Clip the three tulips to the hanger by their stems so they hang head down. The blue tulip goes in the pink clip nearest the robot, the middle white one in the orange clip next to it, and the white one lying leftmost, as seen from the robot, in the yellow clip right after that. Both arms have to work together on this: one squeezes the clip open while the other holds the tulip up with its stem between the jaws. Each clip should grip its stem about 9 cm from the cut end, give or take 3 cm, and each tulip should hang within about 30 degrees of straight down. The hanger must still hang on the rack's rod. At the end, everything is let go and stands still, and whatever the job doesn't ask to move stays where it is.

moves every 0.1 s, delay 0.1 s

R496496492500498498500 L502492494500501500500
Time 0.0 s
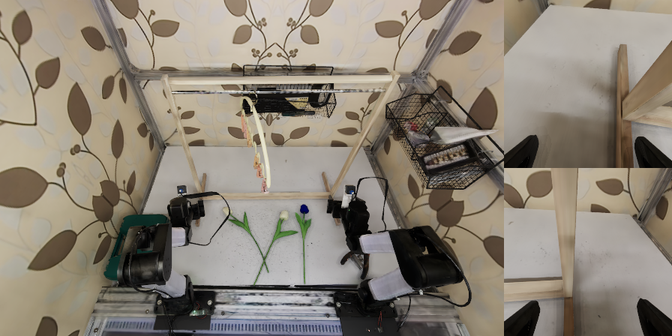C551 R597705380514536592599491488093 L432715379486554583599501516093

R493491485499496496500 L504484488501503500500
R487489480499492492500 L511472484503508500500
R480489480498488488500 L518465484504513500500
R483498485497490489500 L518475488502512500500
R481505484495488486500 L523480489501516500500
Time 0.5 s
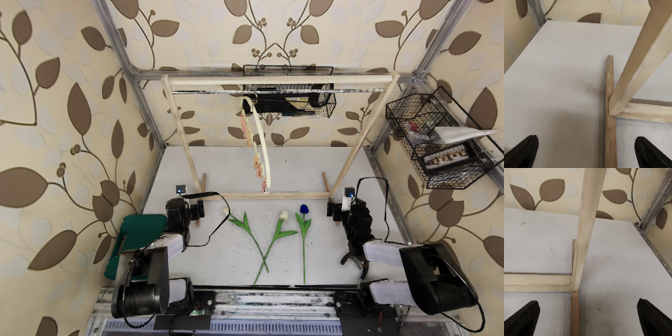C551 R593700375509534594599486495093 L435705375492549587600501509093

R478506483494486484500 L528482490500519500500
R480504485496488486500 L525484493501517500500
R478502486497486484500 L528475496504520500500
R476505484496485482500 L531470499505522500500
R482506487496488485500 L525472501505518500500
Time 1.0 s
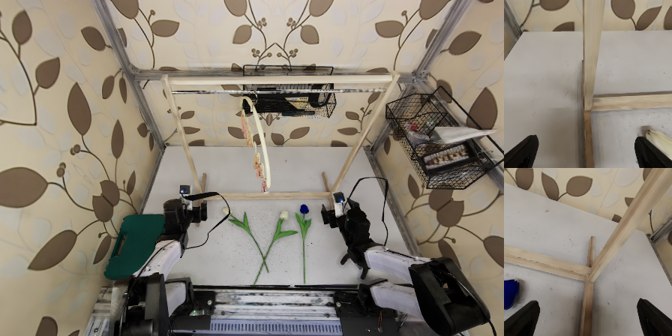C551 R585701370500537593595470512093 L443699372508549587600500491093

R480504486497487484460 L528465503508520500460
R478506484496485482460 L531464502508522500460
R472506481496482479471 L536458502509526500476
R472507480496481478491 L538452502511528500500
R473508481496482477500 L540451501512529500500
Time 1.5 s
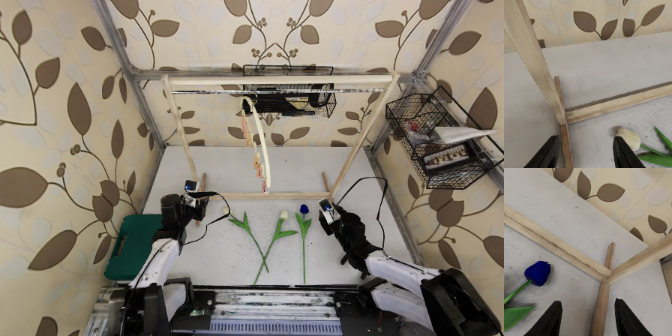C551 R574701365488541591582453532048 L452689372529543585595499468052

R473508481496482477500 L541454499511529500500
R474506482497482477500 L542455497510530500500
R474501485498482477500 L541456497510529500500
R475498487499483477500 L539457497510529500500
R474497487500483478500 L538458496510529500500
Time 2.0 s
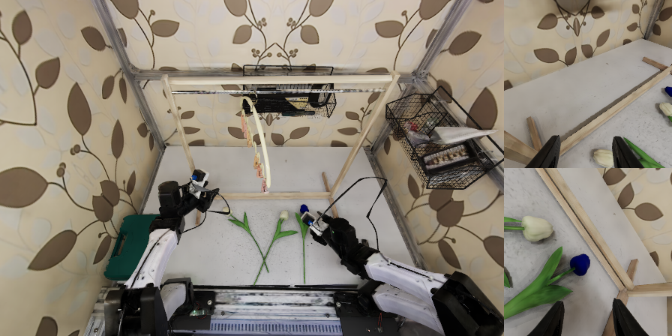C551 R562705356476551583555437555046 L465673374556533576580504440051

R476500487500483478500 L537457495510530499500
R477502486499483477500 L537456494510530499500
R477503487499482477500 L537456493510530499500
R476502487499482477500 L537456492509530499500
R476503487499482477500 L536457491509529499500
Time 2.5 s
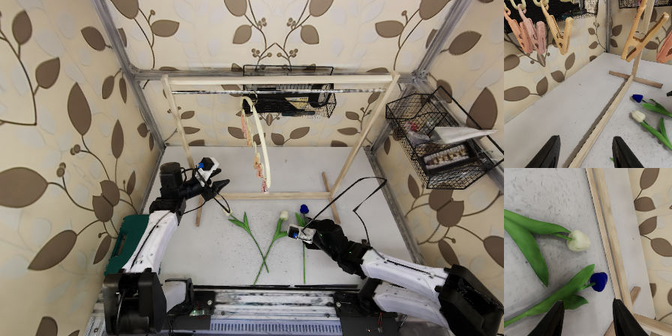C551 R550706350469560574522429567046 L478658375578525557556511418051

R476503487499482477500 L535459491509529499500
R478503488499481478500 L534464490508527499500
R479503488499481478500 L532469491507525499500
R479504489498481478500 L529478492505521499500
R477504488498480478500 L527484493504517499500
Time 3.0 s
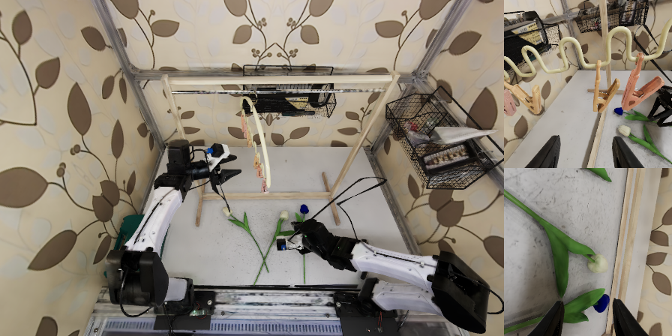C551 R539708345468570564487430570046 L490644376592520533529520407051

R477505488497479478500 L518491493502512499500
R478505487497478478500 L510493494502508499500
R479506488496478478500 L504493495502505498500
R479507487496478478500 L502492496502504498500
R480507488496477478500 L502492496502503499500
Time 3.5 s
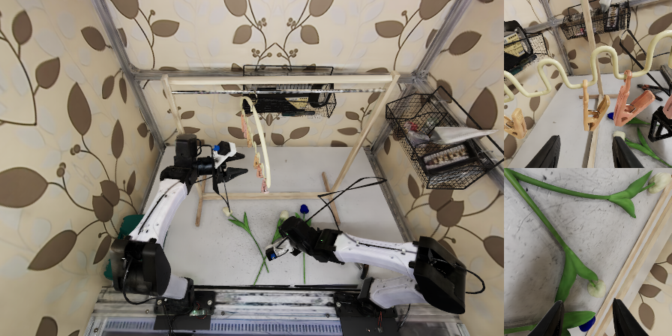C551 R529709342471579554454439564046 L495643375595519524520521404051

R481507488495477478500 L502493497502503499500
R483507490495477478500 L502493497502503499500
R483508490494476478500 L502493497501503499500
R484509490494476477500 L502493497501503499500
R486510490494476477500 L502493497501503499500
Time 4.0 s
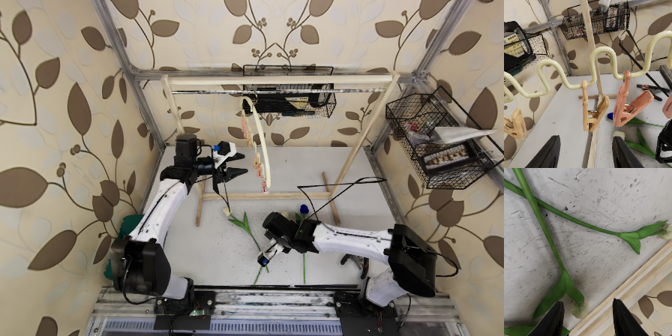C551 R519710341477587543426456551046 L495643375595519524520521404051

R487510492494476477500 L502492497502503499500
R489510493493476476500 L502492497502503499500
R491510494493476477500 L502493497502503499500
R494510494493477478500 L502495498
R500510492494481480500 L502496498
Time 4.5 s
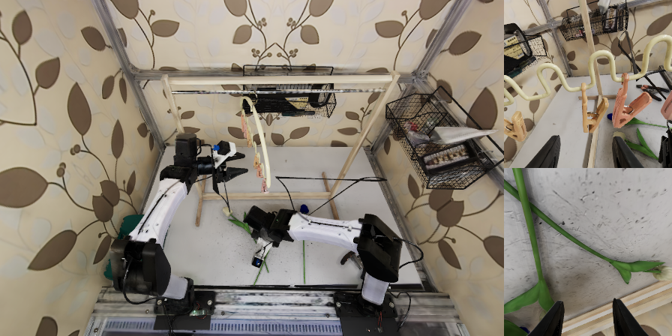C551 R510712342487593534408476530046 L496642375595519523519522404051

R503510492494484482500 L501496498
R504509492494486484500 L501496498
R503509494495487485500 L501496498
R504508494495489487500 L501496498
R505509494495490487500 L501496498
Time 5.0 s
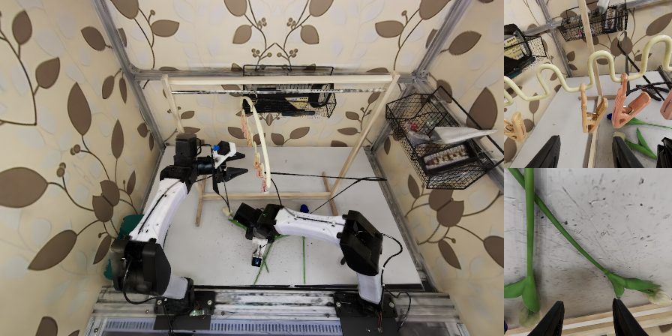C551 R507714343494595530402490515046 L496642374596519523518522404051

R506511494495490487500 L501496499
R506510494496492489500 L501497499
R507508493496494491500
R508506492497496492500
R507504493497497494500
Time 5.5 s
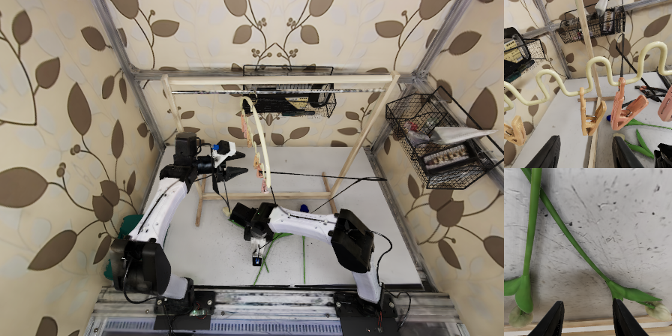C551 R506716343499596527400497508046 L496641374596518522517523404051

R506504494497497494500
R506504494497497494500
R506504494498498494500
R506505494497498494500
R506505493497498494500
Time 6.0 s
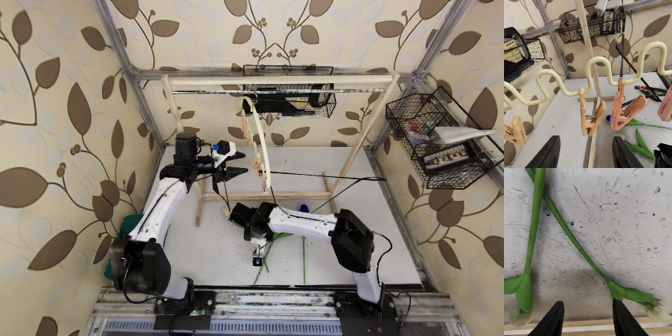C551 R506716343499596527400497507046 L496641374596518522517523404051

R506505493497498494500 L503497502
R506506493497498494500 L507495503500499499500
R505506493497497493500 L510494504501499499500
R504507492497497493500 L511494505
R503508492497497492500 L511498507501497500500
R503509491496497492500 L511501509500496500500
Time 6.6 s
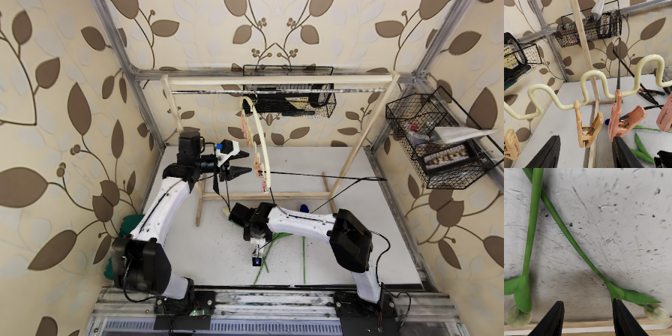C551 R506717343500596527400498507046 L499640373597517519515523404051

R503510491496496491500 L511503510500496500500
R505511491496496491500 L511504510500496500500
R505511492496497492500 L511505511500495500500
R505511492497497493500 L510505510500495500500
R505508493497497494500 L506505509499495500500
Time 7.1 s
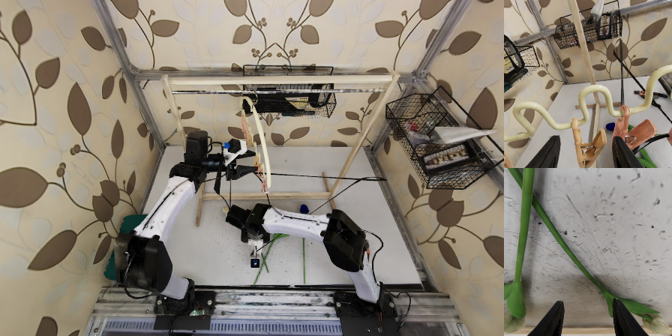C551 R504719342502597525400501505046 L505640374597516519514524404051

R505508494498497494500 L503506509499495501500
R505509494498498495500 L503507509499496501500
R503507496498499496500 L502507507498497501500
R502505497499499498500 L501505505498497501500
R501503499500500499500 L499503504499497501500
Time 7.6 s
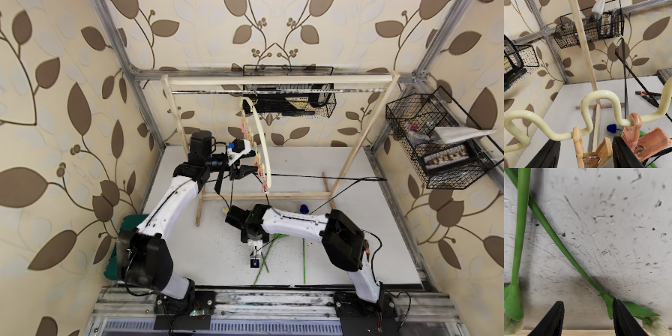C551 R504720342502597525400501504046 L507641375597517519515524404051

R502503499 L499502503
R505503497499500497500 L499502503
R507504496498500496500 L498502503
R508504495498500496500 L499502503
R508504495498499496500 L499502503
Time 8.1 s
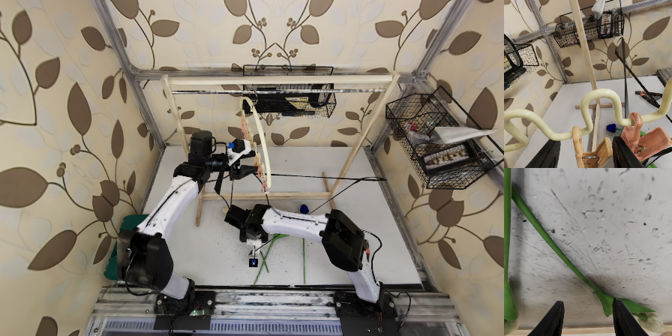C551 R502719343500596527400498504046 L507641375597517519515523404051

R508504495498499496500 L499502503
R508504495498500496500 L499502503
R509504495498500495500 L499502503
R509504495498500495500 L499502503
R509504495498499495500 L499501502
R509504495498499495500
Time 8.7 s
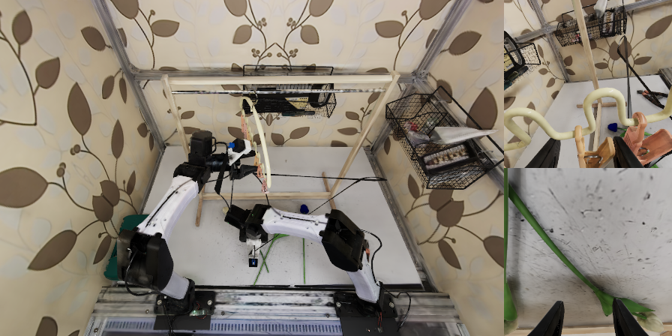C551 R502719343499596527400498504046 L507641376596518521516524404051

R509504495498500495500
R509504495498500495500
R509504495498500495500
R509507494497500495500 L499500499499500500495
R511510494497500494500 L499501499498500500495
R511512494497500494500 L499500499498500500490
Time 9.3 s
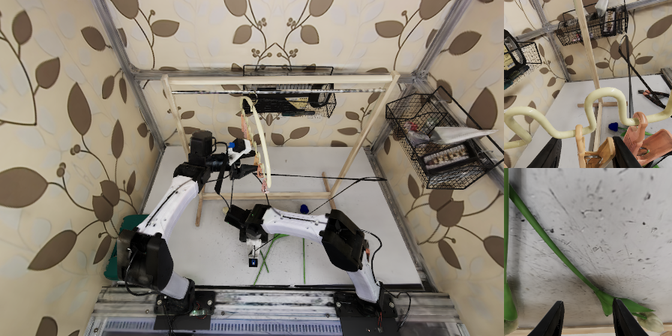C551 R502719343499596527400498504046 L507641376596518521517523404048

R511513494497500494500 L499500499498500499492
R512515494496500493500 L500499500496500499490
R512516494496501493500 L500499500494499498490
R513518494496501493500 L500499500491499498490
R514517494496501493500 L499499500490498497490
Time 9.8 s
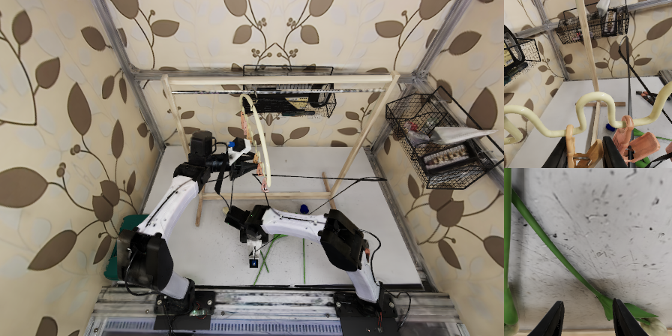C551 R503721343501597526400500504046 L507642376596518521518519403031

R514517493496501493500 L500500499489498497490
R512517494496501493500 L499501499488498497490
R511518494497501494500 L499502499489499498490
R511519495497501494500 L499502499490499498491
R510519495497501495500 L499503498492499499491
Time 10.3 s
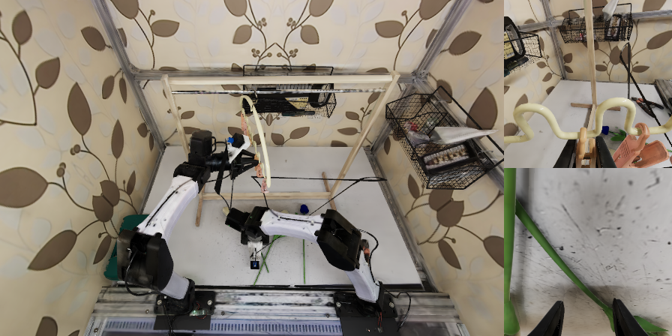C551 R505724342504597524400503505046 L507641377596517522521508402018

R508519497498501496500 L499503498495500500492
R508519497498501496500 L499504498497501500493
R507518497498501496500 L499504497498501501493
R500500500500500500500 L500500500500500500495
R500500500 L500500500500500500495
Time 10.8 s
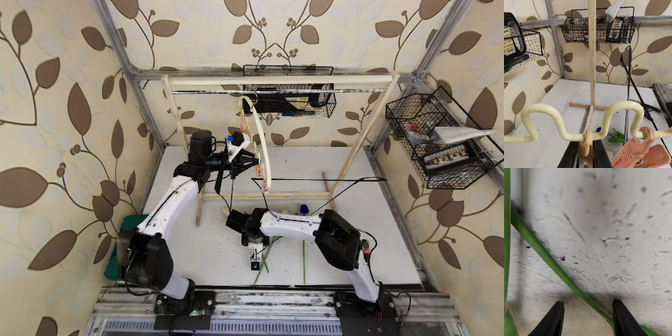C551 R505726342504597524400503505046 L507641377596517522522504403014

R501500500 L500500500500500500505
hold
R503506499499500498495
R506512497498500497495
R508513497498500496490
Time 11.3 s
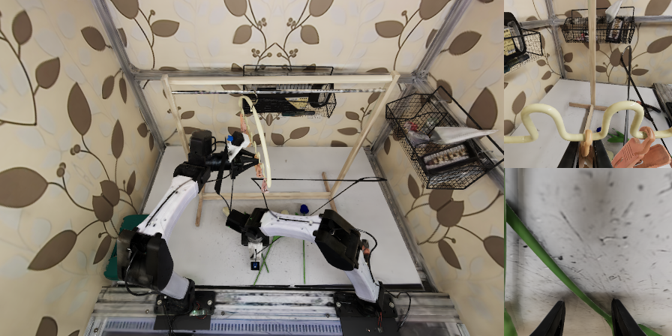C551 R504726342504597524400503505042 L507641377596517522522504403014

R510514495497500495490
R511514495497500494490
R512514494497500493490
R512513494497500494490
R513514494497500493490
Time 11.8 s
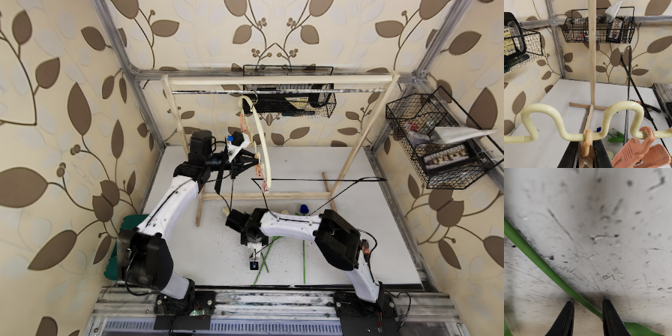C551 R503726342502597525400501505024 L507641377596517522522504403014

R513514494497500493490
R511509495497500495490
R508504496498500496493
R509505496498500496494
R509505496498500496495
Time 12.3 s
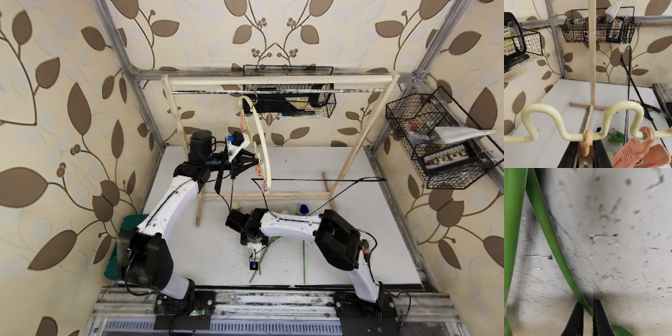C551 R503726342502597525400501505007 L507641377596517522522504403014

R509505496498500496495
R509505496498500496500
R509505496498500495500
R509505496498500496500
R508501497498500496505
R506498498499500497500
R506498497499500497500
R506498497499500497500
R506498497499500497500
R506498497499500497500
R506498497499500497500
R506498497499500497500
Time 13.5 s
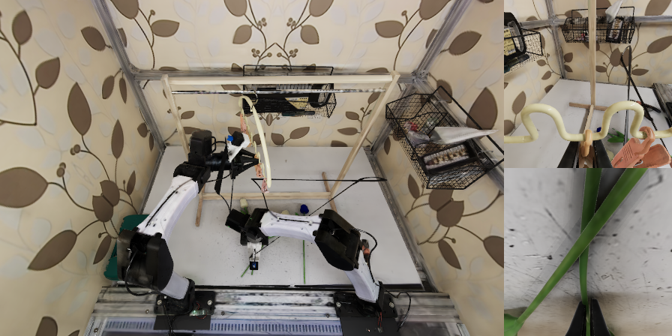C551 R503726342502597525400501505003 L507641377596517522522504403014

R505498498
R503498499
R501498500
R500498500
R499498500
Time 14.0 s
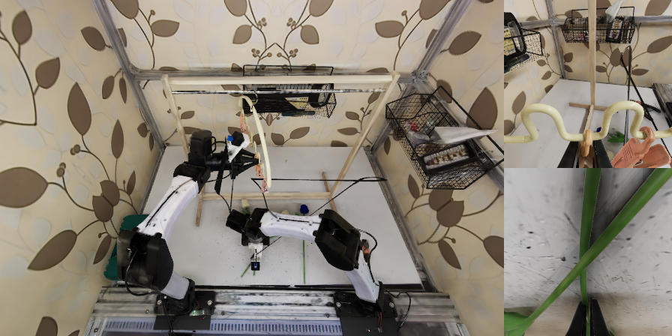C551 R505726342505597524400504505003 L507641377596517522522504403014

R498498500
R498498500
R495499498499501500500
R491501495499503499500
R483500493499505500500
R476503491500506500500
R472504490500508500500
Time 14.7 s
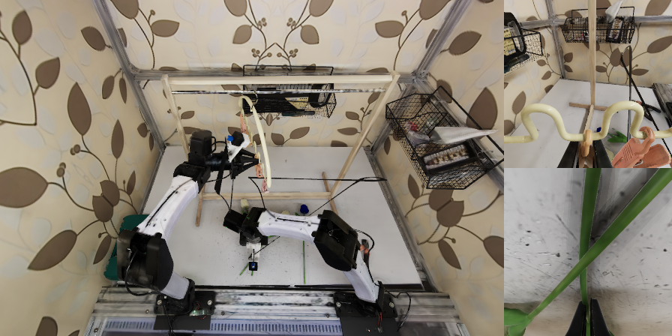C551 R503724341506597524400505507003 L507641377596517522522504403014

R470504490500509500500
R471503491500510500500
R475504492500510499500
R482505494500509498500
R487505495500508498500
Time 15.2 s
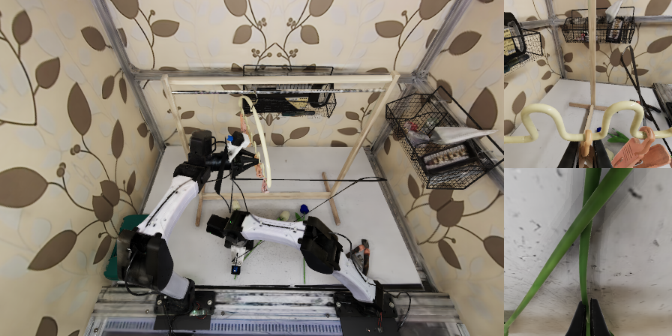C551 R490724337507597523401503515004 L507640377596517522522504403014

R490506496500507498500
R490505498501505499500
R490506498501504499500
R493506499501503499500
R492506499501503499500
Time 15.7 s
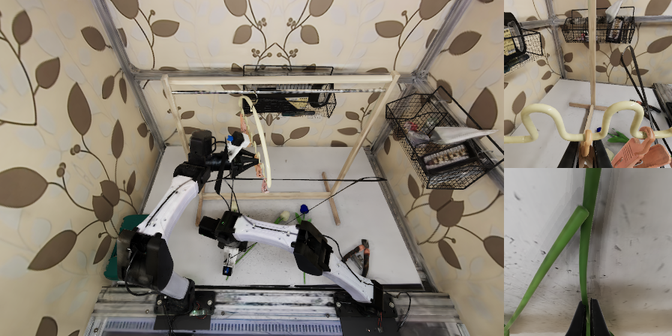C551 R486723336509597522402504522003 L507640377596517522522504403014

R491506500501503499500
R489506500502503500500
R493507500
R497508499
R497508501
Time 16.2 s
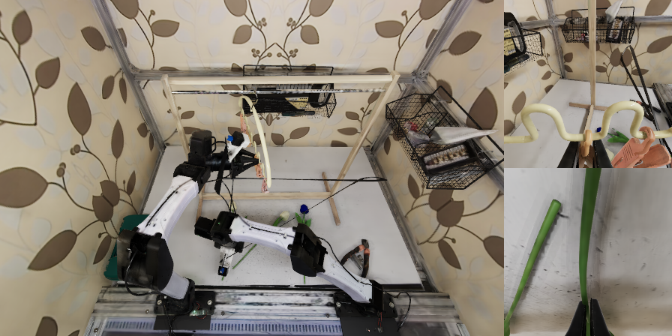C551 R483722336510597522403504525003 L507640377596517522522504403014

R496508502
R496508502
R496508502
R496508502
R496508502
R496508502
R496502502
R496496502
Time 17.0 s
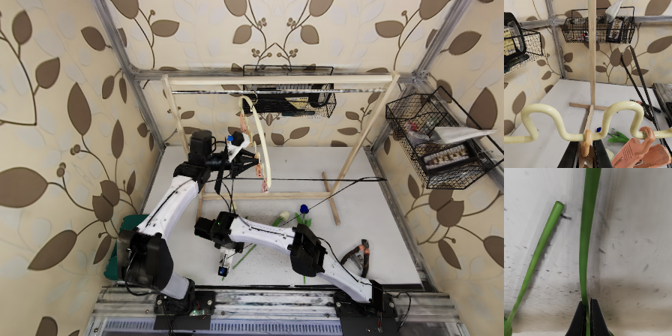C551 R484723336511597522403505525003 L507640377596517522522504403014

R498487500
R503479498500501501500
R509470495500502503500
R513459494500503505500
R510458495501503506500
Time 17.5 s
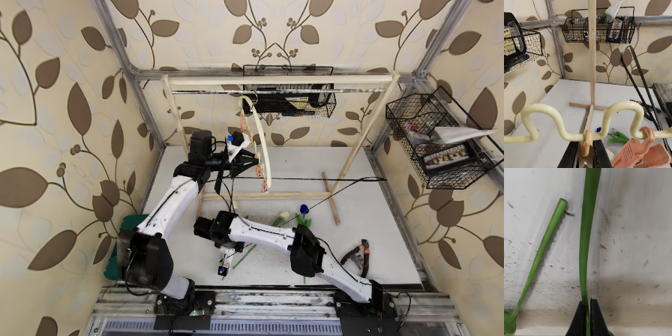C551 R485721335513597522404507526003 L507640377596517522522504403014

R507448496501504511500
R509448495501505512500
R514448493500506512500
R507456496500505512500
R507455497500506513500
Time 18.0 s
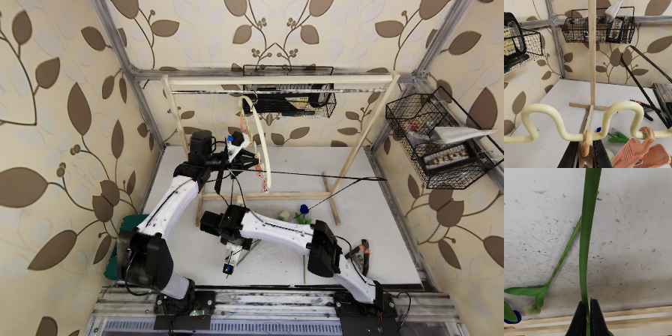C551 R491706333508597524405500531003 L507640377596517522522504403014

R509456496499507514500
R514453495498508514500
R509458497499507514500
R510455499499508516500
R514456498498509516500
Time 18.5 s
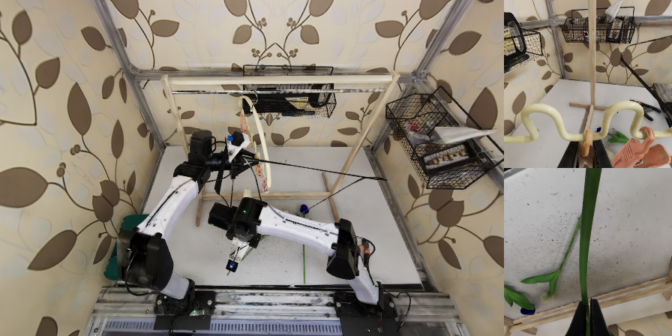C551 R495691331498597524408489537003 L507640377596517522522504403014

R516453498497511517500
R511459499498509516500
R512458499498509517500
R515460498497510517500
R515459499496510518500
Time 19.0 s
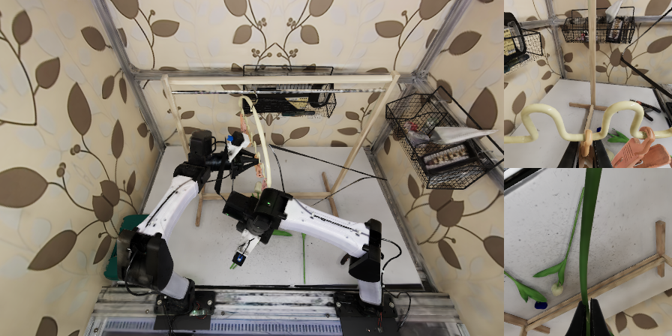C551 R501678330487596524414477546003 L507640377596517522522504403014

R517454500496512521500
R519451499495513523500
R514460499496510520500
R512460500496511523500
R512462502495512525500
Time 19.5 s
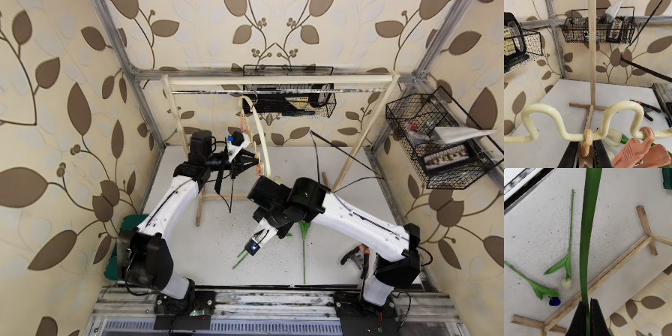C551 R510664330473594523427465559003 L507640377596517522522504403014

R514462504494514527500 L500500500500500499500
R513457506494514530500 L500500500501500498500
R509459507494514531500 L501500500501500495500
R507463508494513532500 L501500500502500493500
R504469510493512532500 L501499499502500492500
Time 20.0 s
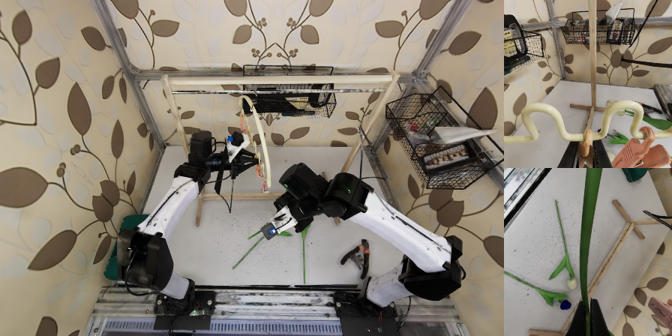C551 R519654332456586524450454574003 L507641378596515523522505403014

R502471512494512532500 L501498498501500491500
R499471514494512533500 L501498498501501490500
R498472514495511533500 L502498497501501490500
R497474517495511534500 L502498497501501490500
R496474518496511534500 L502498498501501490500
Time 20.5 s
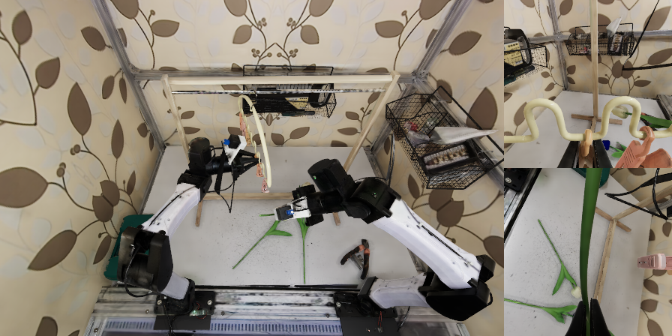C551 R525652336439575526480453586003 L507640378597503524524505403014

R494476520497510534500 L502498498501501490500
R493476522497510535500 L503498500502501490500
R492477524498510535500 L503498501503500489500
R491477526498510535500 L503498501503500489500
R490477527499510535500 L502498501503500490500
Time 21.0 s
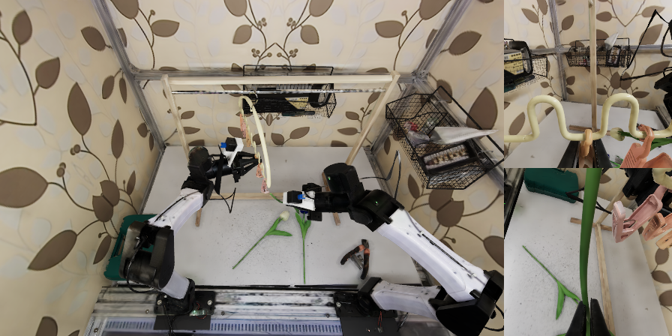C551 R527655344426559532510463592003 L508640377597492523524504403014

R490477528500510535500 L502498501502500491500
R490477530501511534500 L501499500502499492500
R490476531501511534500 L501499500502499493500
R489477536503512535500 L500499501501499495500
R488481541503513535500 L500500501501499497500
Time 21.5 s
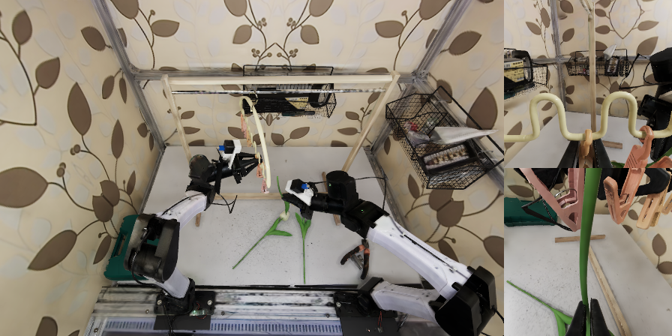C551 R526661354418540541536480591003 L508640377596483522523504403014

R487485541502513535500
R487481539502514535500
R488476539503515535500
R489473538504516535500
R487467535505515534500
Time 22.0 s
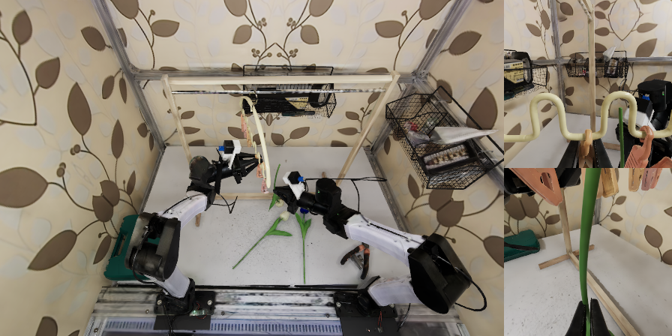C551 R520672369418522553555504583003 L508639377596481522523503403014

R487462530506514533500 L500500502
R491456524508512529500
R492453521508511527500
R493451518509510524500
R493456514508509522500
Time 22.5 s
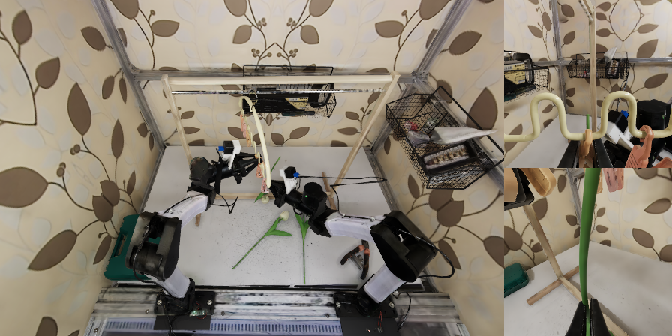C551 R515674379424507565565523573003 L508639377595480523524504403014

R496462509508506517500
R497466505507505513500
R498468503507504510500
R495469501507503509500
R495472500506502508500
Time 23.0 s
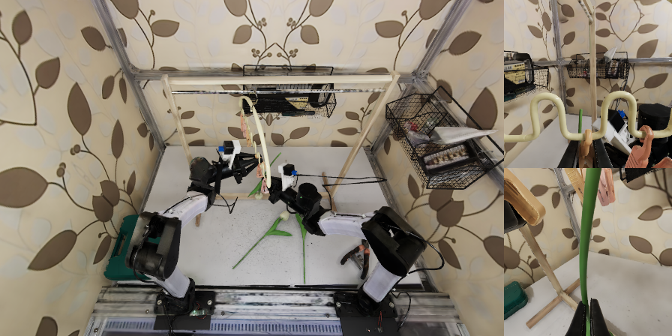C551 R512671382428501570567529569003 L508639377595480523524504403014

R499476498506501506500
R503478497505501504500
R504479498505501504500
R504477498506501505500
R504474498507501506500
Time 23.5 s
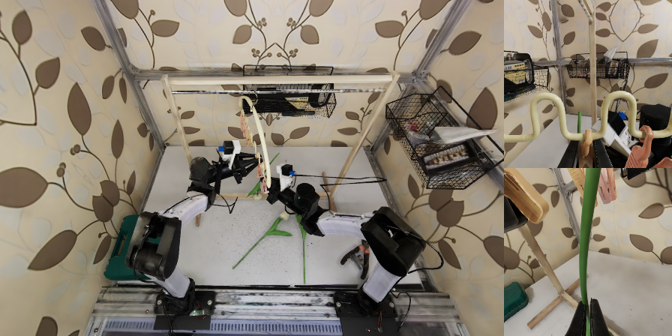C551 R511672382429502570567530568004 L508639377595480523524504403014

R503472498507501506500
R503472498507501506500
R503472498507500506500
R503471497508500506500
R503471497508500506500
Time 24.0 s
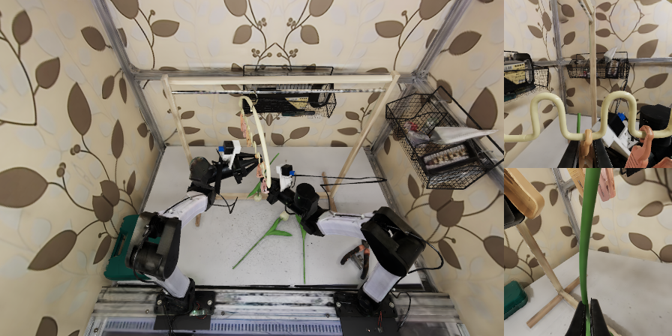C551 R511673382429503570568530567004 L508639377595480523524504403014

R503471497508500507500
R503470497508500507500
R503470497508500507500
R503470497508500507500
R503470497508500507500
R503471497508500507500
R503471497508500506500
R503474498507500506500
R502478498506500505500
R502481498506500504500
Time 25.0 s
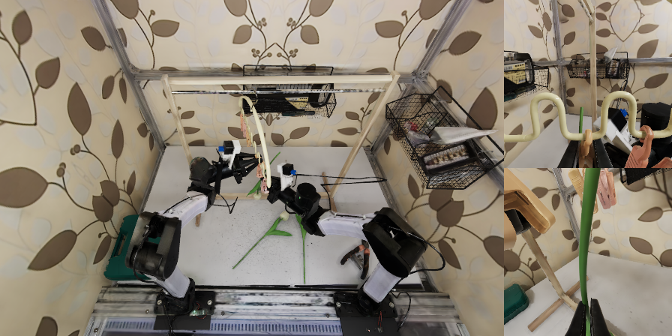C551 R511670382429501570567530568004 L508639377595480523524504403014

R502482498505500504500
R502481498505500504500
R502481498505500504500
R502482498505500504500
R502482498505500504500
R502482499505500504500
R502482499505500504500
R502481498506500504500
R502480498506500505500
R502475497507500506500
R501471496508500506500
R500469495509501506500
R498467494509501507500
R497469495508501506500
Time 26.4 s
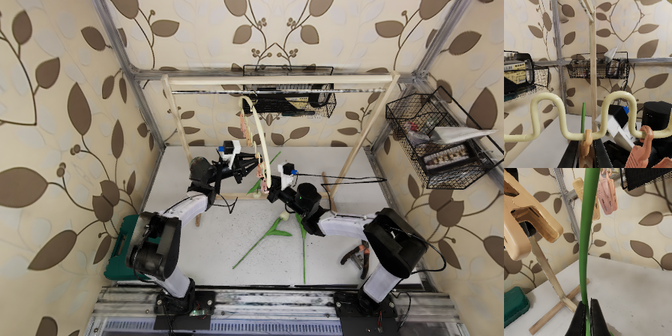C551 R511668381429498570567530568004 L508639377595480523524504403014

R497472496507501505500
R499476498506501504500
R500481499504501503500
R500485500503501502500
R500489500
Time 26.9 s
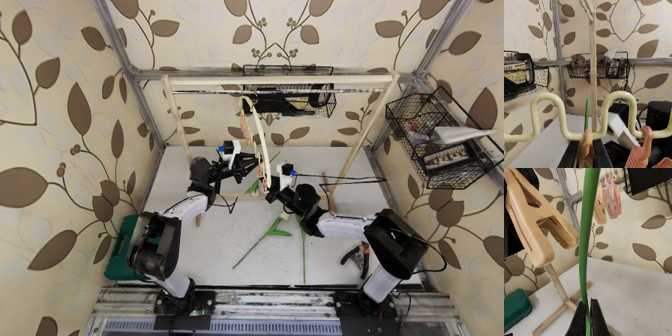C551 R509666380429497570566530569004 L508639377595480523524504403014

R500490500502500502500
R500489500502500502500
R500488500503500502500
R500487500503500502500
R500487500503500502500
